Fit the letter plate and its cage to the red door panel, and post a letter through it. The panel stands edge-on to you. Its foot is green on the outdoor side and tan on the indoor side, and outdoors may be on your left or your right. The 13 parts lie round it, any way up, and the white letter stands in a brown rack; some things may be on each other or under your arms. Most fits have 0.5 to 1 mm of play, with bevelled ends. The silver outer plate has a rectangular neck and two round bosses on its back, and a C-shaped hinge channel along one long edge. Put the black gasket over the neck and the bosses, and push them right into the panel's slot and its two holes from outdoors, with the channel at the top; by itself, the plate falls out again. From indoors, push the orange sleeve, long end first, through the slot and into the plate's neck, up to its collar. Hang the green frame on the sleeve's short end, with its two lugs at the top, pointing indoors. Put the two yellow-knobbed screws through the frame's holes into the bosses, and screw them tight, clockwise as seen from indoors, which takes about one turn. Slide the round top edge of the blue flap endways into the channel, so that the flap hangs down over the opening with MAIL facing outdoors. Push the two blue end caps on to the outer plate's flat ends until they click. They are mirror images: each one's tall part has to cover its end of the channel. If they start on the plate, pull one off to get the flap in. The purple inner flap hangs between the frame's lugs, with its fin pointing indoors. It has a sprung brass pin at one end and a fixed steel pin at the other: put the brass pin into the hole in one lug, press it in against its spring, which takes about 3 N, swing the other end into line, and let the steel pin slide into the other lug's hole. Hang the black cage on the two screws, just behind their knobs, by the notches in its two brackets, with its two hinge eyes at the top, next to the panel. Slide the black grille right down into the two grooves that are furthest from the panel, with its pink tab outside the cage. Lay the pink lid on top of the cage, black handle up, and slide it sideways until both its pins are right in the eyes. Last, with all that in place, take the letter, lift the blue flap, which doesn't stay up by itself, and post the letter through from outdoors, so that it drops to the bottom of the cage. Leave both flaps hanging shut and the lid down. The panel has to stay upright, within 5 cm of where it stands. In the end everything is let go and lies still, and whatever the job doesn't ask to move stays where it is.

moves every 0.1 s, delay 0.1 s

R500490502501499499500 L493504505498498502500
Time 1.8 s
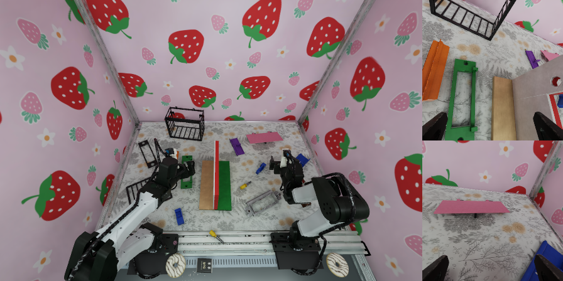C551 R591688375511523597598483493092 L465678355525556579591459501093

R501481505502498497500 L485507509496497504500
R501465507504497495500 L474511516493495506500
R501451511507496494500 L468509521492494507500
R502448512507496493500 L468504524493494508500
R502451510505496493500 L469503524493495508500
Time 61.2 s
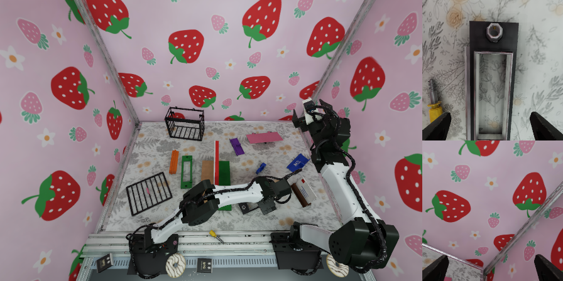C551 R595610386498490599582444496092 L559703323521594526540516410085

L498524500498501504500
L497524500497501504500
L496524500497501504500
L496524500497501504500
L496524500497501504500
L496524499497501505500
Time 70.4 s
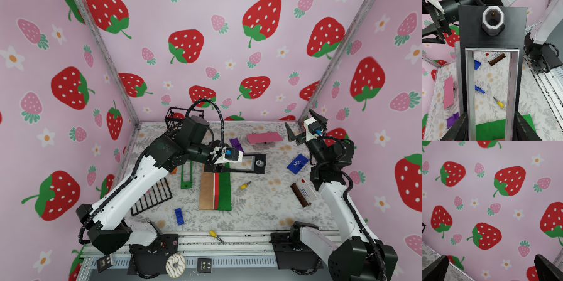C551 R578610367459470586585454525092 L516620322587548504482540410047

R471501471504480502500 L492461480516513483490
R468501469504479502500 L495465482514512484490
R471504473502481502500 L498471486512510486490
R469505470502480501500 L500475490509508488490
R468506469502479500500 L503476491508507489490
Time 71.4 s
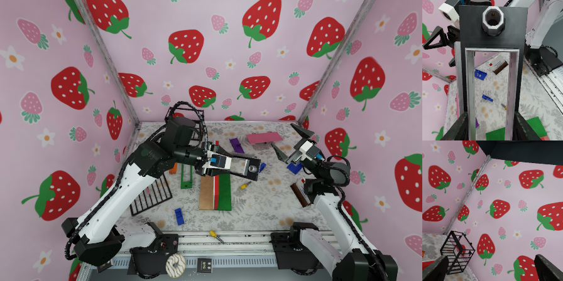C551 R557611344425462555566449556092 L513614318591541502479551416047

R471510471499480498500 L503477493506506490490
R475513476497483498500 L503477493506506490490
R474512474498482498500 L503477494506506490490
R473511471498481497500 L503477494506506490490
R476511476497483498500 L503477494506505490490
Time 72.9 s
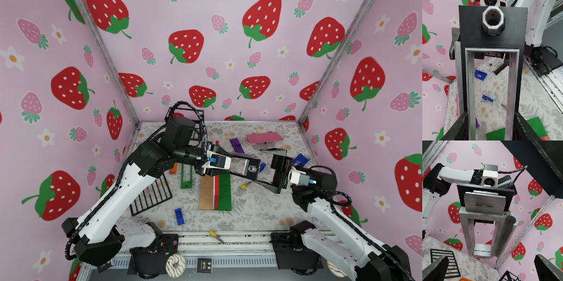C551 R533613315406466501523439576092 L512614318591541502479551416047

R488501507496500498500 L504478493506505490490
R488501508496501499500 L503478493506505490490
R489500510495502499500 L504478493506506490490
R491501512495504499500 L503478493506506490490
R494501513495504499500 L503478493506505490490
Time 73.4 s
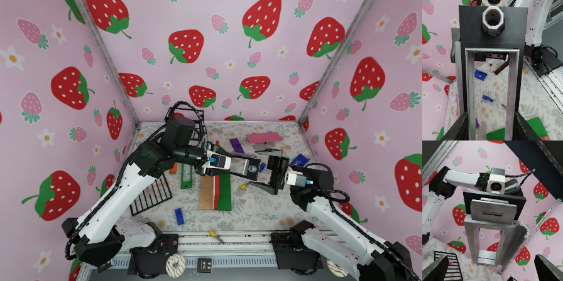C551 R529612313406467497519438576092 L512614318591540502479551416047

R496502512495504500500 L503478493506505490490
R497502511495504500500 L503478493506505490490
R498502510495503500500 L503478493506505490490
R498502510495503500500 L503478493506505490490
R498502510495503500500 L504478493506505490490
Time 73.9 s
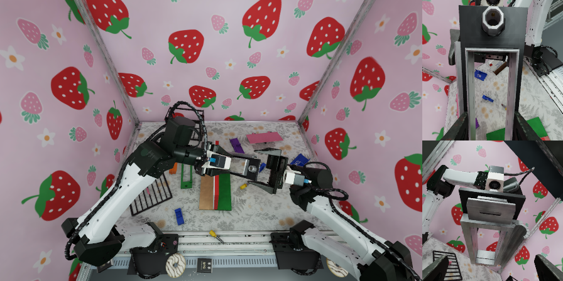C551 R529612314406467498520438576092 L512614318591540502479551417047

R498502510495503500500 L504478493506505490490
R498502510495503500500 L504478494506505490490
R498502510495503500500 L503478493506505490490
R498502510495503500500 L503478493506505491490
R498502508495502500500 L503478493506505491490
R498501506497502500500 L503478493506505490490
R499500502 L503478493506505490490
L504478493506505490490
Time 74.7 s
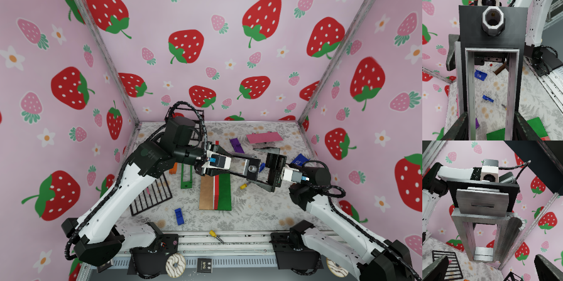C551 R528613317406467502522442578092 L512614318592540502479551417047

L504478493506505491490
L503478493506505491490
L503478493506505491490
L503478493506505491490
L503478493505505491490
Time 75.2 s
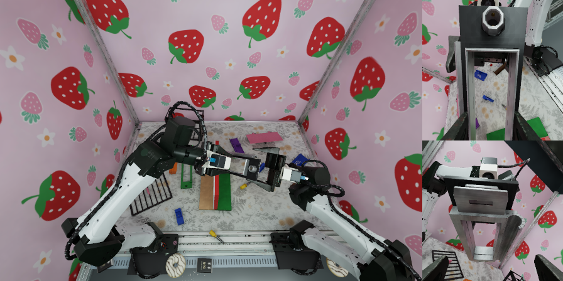C551 R528613317406467502522442579092 L512614318592540502479551417047

L503478493506505490490
L503478493506505491490
L503478493506505491490
L504478493506505491490
L503478493506505491490
L503478493505505491490
L503478493505505491490
L503478493506505491490
L503478493506505491490
L503478493506505491490
L504479493505505491490
L504478493505505491490
L503479494505505491490
L503479494506505491490
L503479494506505491490
L503480495506504491490
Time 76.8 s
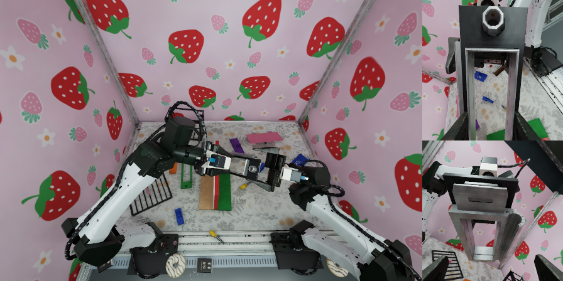C551 R528613317406467502522442578092 L513614318592540501479551417047

L503480495505504492490
L503481495505504492490
L502481495505504492490
L503482495505504492490
L502482495505504492490
L502482495505504492490
L503482495505504492490
L502482495505504492490
L502482495505504492490
L502482495505504492490
L502482495505504492490
L502482495505504492490
L502484496504503493490
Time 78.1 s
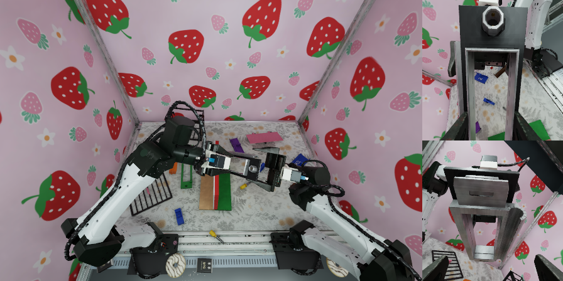C551 R528613317406467502522442578092 L513612317593537500479553418047

L502489498503502495490
L502495501502501498490
L502499502
L502500503
L502500503
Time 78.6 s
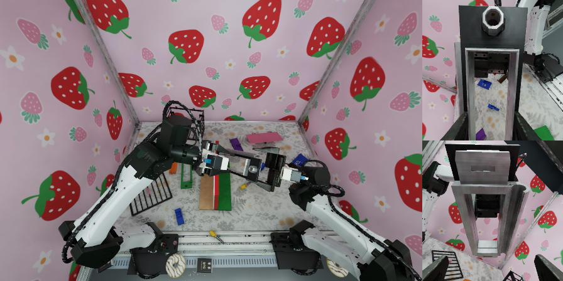C551 R528613317406467502522442578092 L513609316594533499480557420047

L502500503
L502500503
L502500503
L502500503
L502500503
L502500503
L501500502
L500498501
L500497500
L500497500
L500497500
L500497500
L500498500
L500498500
L500498500
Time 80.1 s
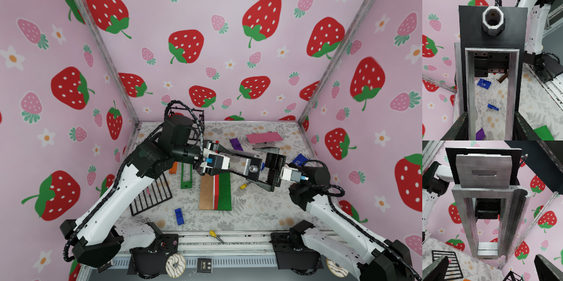C551 R528613317406467502522442578092 L514609316594533499479556420047

L500498500
hold
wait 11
R496499501
R492497501
R488496502500500500500
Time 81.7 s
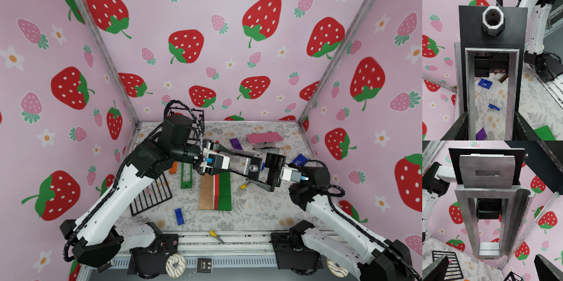C551 R528612316406467501521441578092 L513609317594533500480557420047

R487497504
R487499507
R487500508498502500500
R491501508498503500500
R492500506499503500500
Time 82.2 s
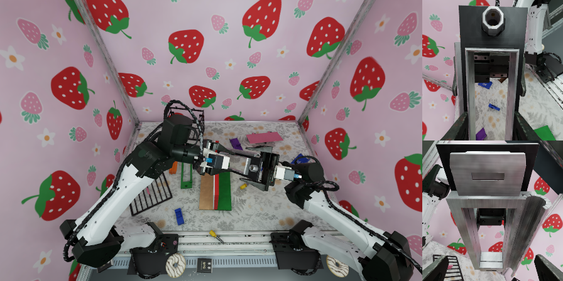C551 R522612317406467499519443580092 L513609317594533500480557420047

R493498504
R493497504
R492498505
R492499506499502500500
R491499505
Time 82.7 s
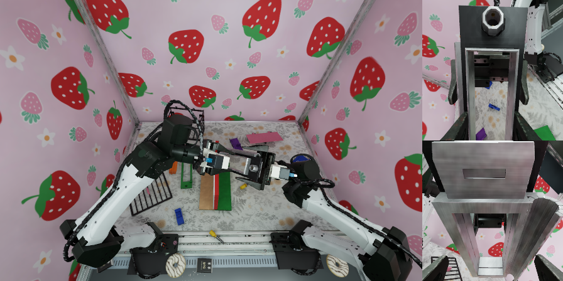C551 R519610317406467499520443579092 L513609317594533500480557420047

R494500505
R497500504
R500500503
R500500502
R500500502
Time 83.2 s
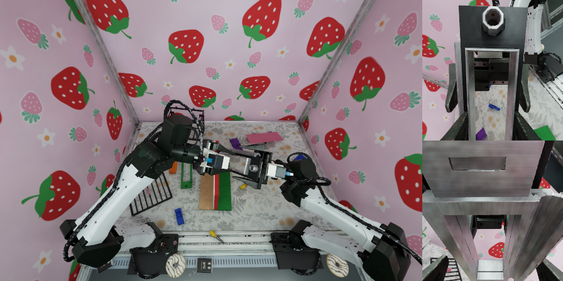C551 R517610317406467500520443580092 L513609317594533500480557420047

hold
hold
hold
hold
hold
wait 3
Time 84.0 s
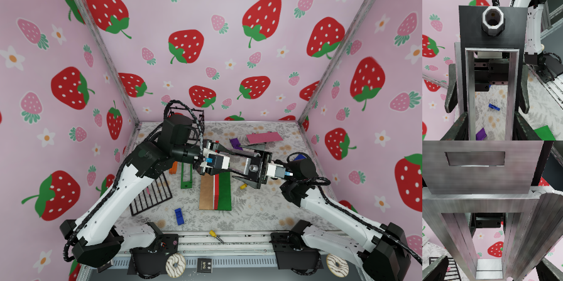C551 R517611318406467501521443580092 L513609317594533500480557420047

hold
R501499500500500500460
R501499500500500500460
R500499500500500500460
R500500499500499500460
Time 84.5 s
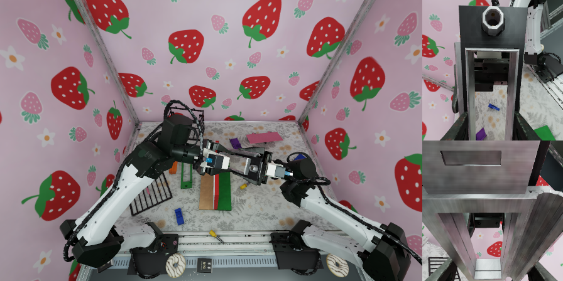C551 R517610318406467502521443579072 L513609317594533500480557420047

R500500499500499500460
R500500499500499500460
hold
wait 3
L500500500500500500540
L500500500500500500540
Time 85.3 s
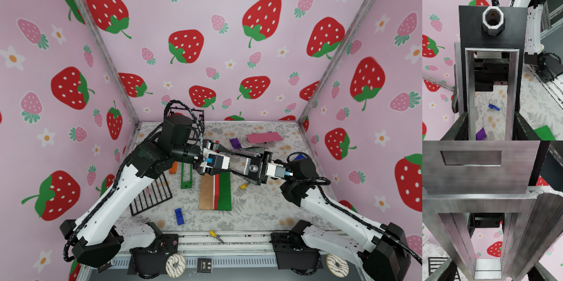C551 R517610318406467502521443579072 L513609317594533500480557420049

L499501500500500500533
R503495497 L499509499497500503500
R504493496502500502490 L499515499494500504500
R504493496502501502490 L499518499493500505500
R503493496503501502490 L499518499493500506500
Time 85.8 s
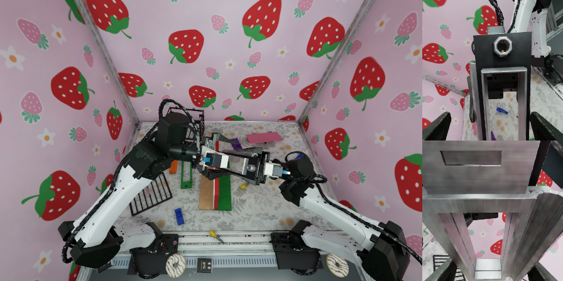C551 R516612319405469501519445581072 L514604317596527502483563424085

R504492497503501503490 L493518498493500506500
R504492497503501503490 L487517498492500506500
R504492497503501503490 L480514498492500506500
R504492497503501503490 L478514497492501507500
R504492497503501503490 L480515495491502507500
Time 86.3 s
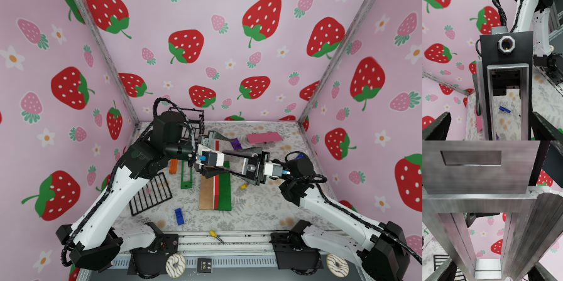C551 R516612319405469501519445581072 L510602318597526504485565425085

R504492497503501503490 L483519493490502508500
R504492497503501503490 L486522493488502508500
R504492497503501503490 L487522494488502508500
R504492497503501503490 L488521495488502508500
R503492497503501503490 L488521495489501507500
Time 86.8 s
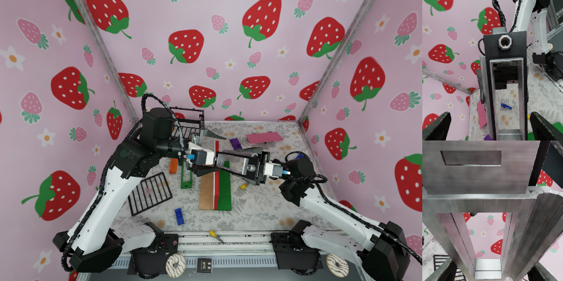C551 R516612318405469501519445581072 L505599318596526504485566426085

R502494498 L489522495488501507500
R501497500 L492524496487501507500
L494523496487501507500
L496522495488501507500
L497522496488501507500
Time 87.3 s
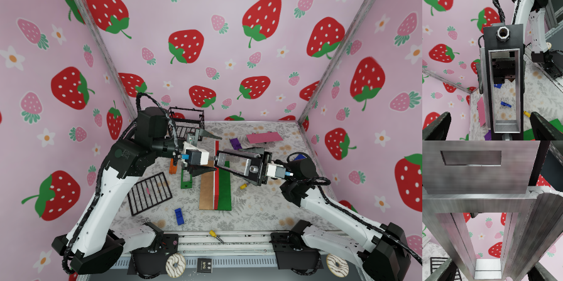C551 R517610317406467500520443580072 L502599317596526503484566427085

L498522497488501507500
L498523497488501507500
L498523498487501507500
L498524498487500507500
L498523499487500507500
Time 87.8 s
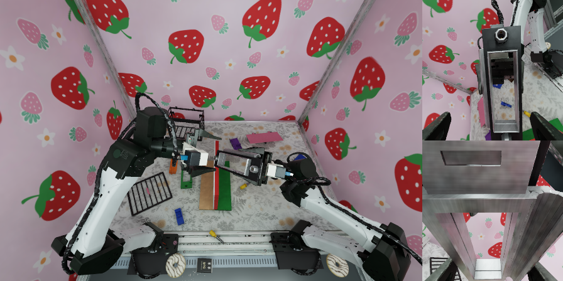C551 R517610317406467500520443580072 L502599317596527503484567427085

L499524499487500507500
L499524499487500507500
L499524499487500507500
L499524499487500507500
L499523499487500507500
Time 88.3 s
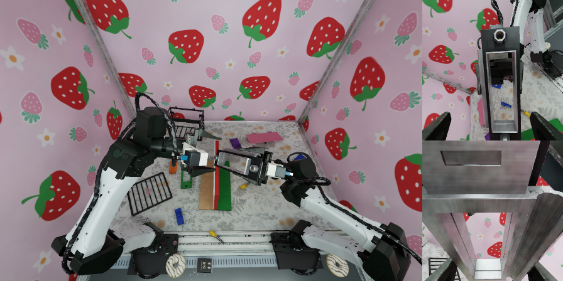C551 R517610318406467501521443580072 L502599317596527503484567427085

L499522500488500506500
L499520500489500505500
L499518499490500505500
L499517499491500505500
L499517499491500505500
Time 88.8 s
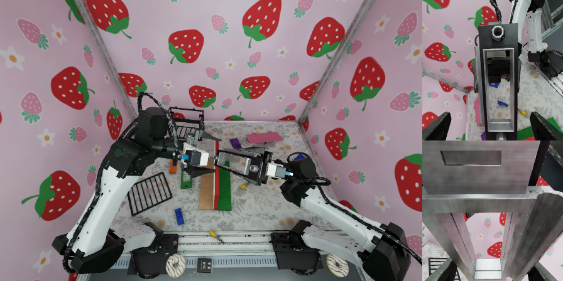C551 R517610318406467501521443580072 L502600317596528502483564425085

L499517499491500504500
L499516499491500504500
L499516500491500504500
L499515499492500504500
L499515499492500504500
L499515499492500504500
L499515499492500504500
R494502499498499497490 L496521503489499505500
R488503497497498495490 L493526507487497506500
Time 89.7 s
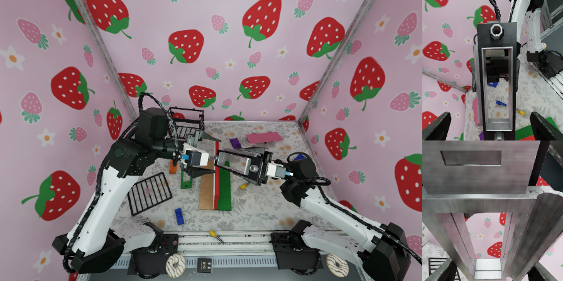C551 R517610318406467501521443580072 L502601317596529501482562424085

R489507506500499490490 L488533514484495507500
R493508515504500487490 L484537518482493507500
R497505515505501489490 L487532513485495505500
R508511517509502489490 L486532512484495505500
R516516517513502490490 L485531512483495504500
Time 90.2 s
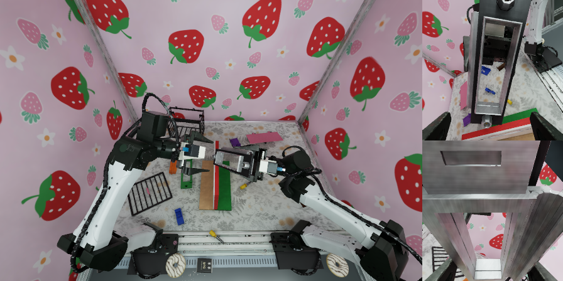C551 R514614322403476503517441579072 L496612324593536505487547413085

R518514517514502491490 L485528512484495503500
R517519515515503492490 L485530512482495502460
R517525512516503492490 L485530511481495501460
R516526510514503493490 L486525509483495501462
R515532511514504493490 L485526510482495500483
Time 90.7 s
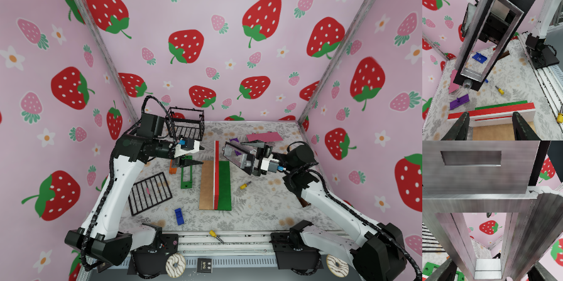C551 R522621332402484511519428567072 L489622331591541509495530405042

R513534510516504493490 L485526510482494500491
R511530508516504494490 L486524508482495499500
R508533509517504494490 L486524508482494498500
R506534508518504494490 L485523508481494497500
R505532508517505494490 L486522507482494497500
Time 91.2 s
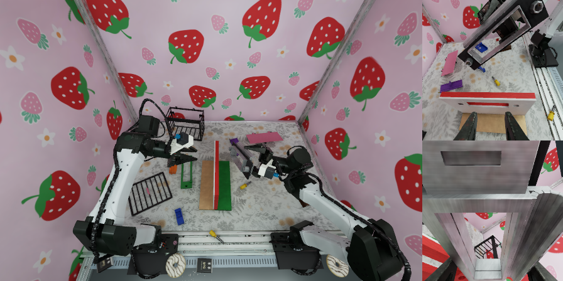C551 R527635338402490518519418554072 L483631337590543511506513401030

R503534508518505494490 L486521508481494497500
R501533509520506494490 L486521508481494496500
R500532509519506494490 L486520507481493495500
R497534508520505493490 L486521507481493495500
R494533507521504493490 L486521507480492494500
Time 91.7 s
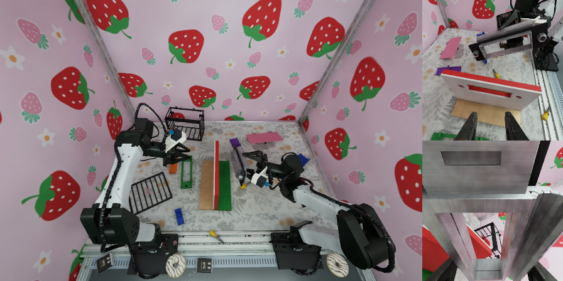C551 R528652342404496526515410540072 L475639344589544514517495402030

R493530506521503494490 L487518508481493494500
R490531504522501494490 L486520508480492493500
R488529503524500494490 L486520508480492493500
R488524502524499495490 L487518506480492493500
R484522501525497495490 L485520509479491492500
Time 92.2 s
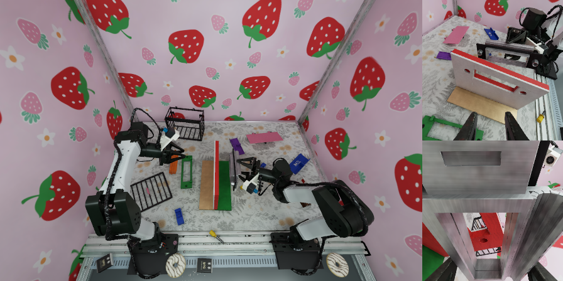C551 R525670346405501531507403524072 L468647349589543517528478407030

R480520500525496496490 L483522511478490491500
R483510499522496498490 L487518507481492492500
R480497499517496501490 L486520508480491491500
R477482500515497503490 L485520510480490490500
R480479500513497504490 L480525514477488489500
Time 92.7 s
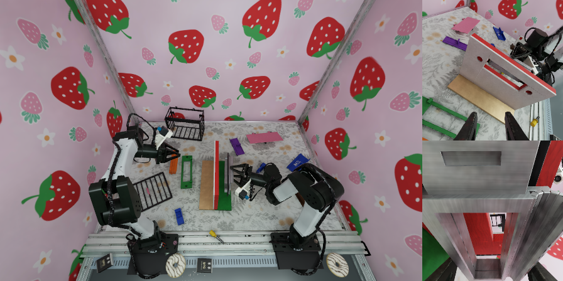C551 R519682347405504532499400509072 L461654355589541520538458417030

R487484499509497503490 L478529516476487488500
R495491500506497502490 L479529516476487487500
R497492500505497502490 L480528515476486487500
R496492499504496502490 L481528516476487487500
R496490499505496502490 L481529516476487486500
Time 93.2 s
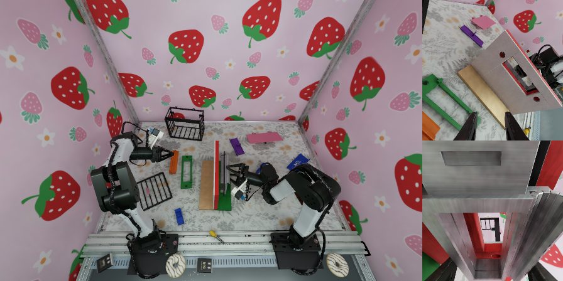C551 R515680347405501531500400504072 L450667363589538526546434441030

R496490499505496502490 L481530517476487486500
R497490499505496502490 L481529517477486486500
R497490498504496502490 L482527518478486486500
R497490498504496502490 L483527518478486485500
R497491498504496502490 L484529518477487484500
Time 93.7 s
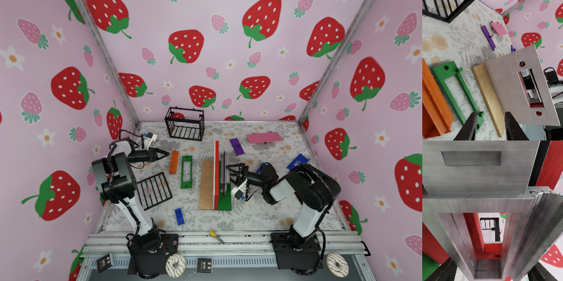C551 R515680347405501531500400504072 L442679370588534532545417465030

R497491498504496502490 L484530519477487483500
R497491498504496502490 L486530518478488484500
R497491498504496502490 L488525518482489486500
R497491498504496502490 L492515514487493489500
R497491499504497502490 L495513510492495491500
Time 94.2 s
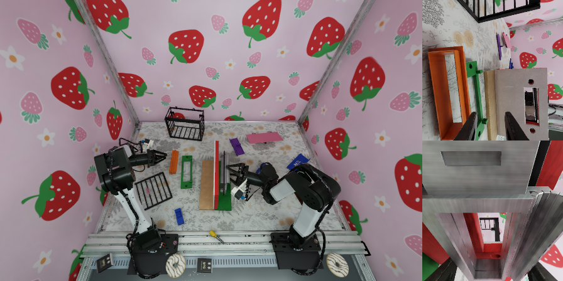C551 R515679347405501530500400503072 L436692376588530537535406494030

R498493498503497501490 L498513506495497493500
R499496498502498501490 L499515503496498494500
R499498498 L500514500496498494500
R500498498 L501513498496499495500
L502512497496499495500
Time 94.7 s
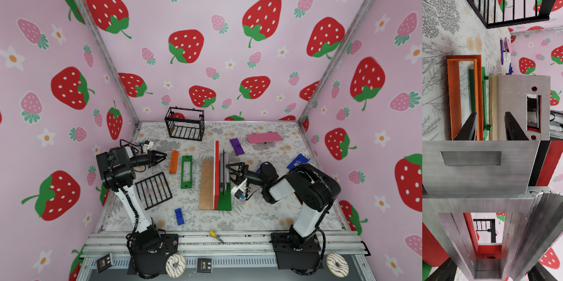C551 R514678347404499529502400501072 L435698379587529539532405498030

L503512496496499495500
L503513495496499495500
L503514494496500495500
L503512494496500495500
L504509494496500495500
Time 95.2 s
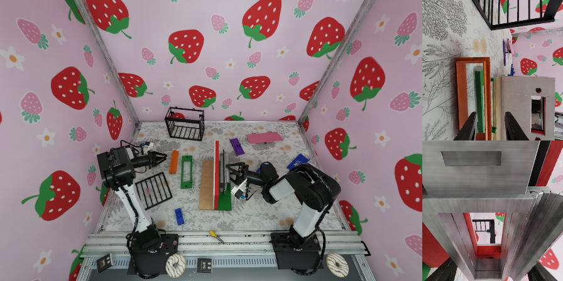C551 R514677347404498529502400500072 L434701380587529540532405498030

L503505495497500495500
L503503494497500495500
L503503494497500495500
L504503494497500495500
L503503494497500495500
L503503494496500495500
L503503494496500495500
L504503494496500495500
L503502494496500495500
L503502494496500495500
L503502494496500495500
L503502494496500495500
L503502494496500495500
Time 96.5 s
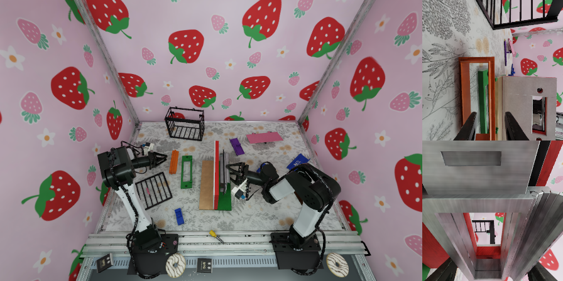C551 R514677346404498528502400500072 L434702380587528540532405499029

L503502494497500496500
L503501496498500497500
L502500497
L502500497
L502501497
